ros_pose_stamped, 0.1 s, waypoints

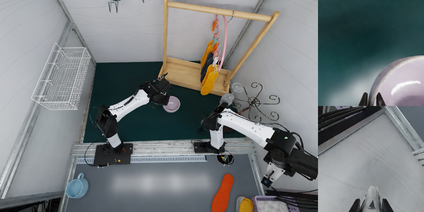R -141 -514 298, -18 -58 -80, 68 52 -52, 23. L 267 -9 178, 29 -31 -90, -40 -90 18, 10. Camera -179 31 985, 45 -1 -89, -2 -100 0
right_pose: {position: {x: -0.1415, y: -0.5139, z: 0.2981}, orientation: {x: 0.377, y: 0.870, z: -0.317, w: 0.035}}
right_gripper: {position: 0.0233}
left_pose: {position: {x: 0.2670, y: -0.0087, z: 0.1781}, orientation: {x: 0.958, y: -0.183, z: 0.179, w: 0.128}}
left_gripper: {position: 0.0099}

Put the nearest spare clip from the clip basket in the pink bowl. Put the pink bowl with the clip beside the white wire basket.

right_pose: {position: {x: -0.1005, y: -0.5187, z: 0.3314}, orientation: {x: 0.334, y: 0.881, z: -0.330, w: 0.050}}
right_gripper: {position: 0.0184}
left_pose: {position: {x: 0.2689, y: -0.0057, z: 0.1820}, orientation: {x: 0.963, y: -0.152, z: 0.187, w: 0.121}}
left_gripper: {position: 0.0053}
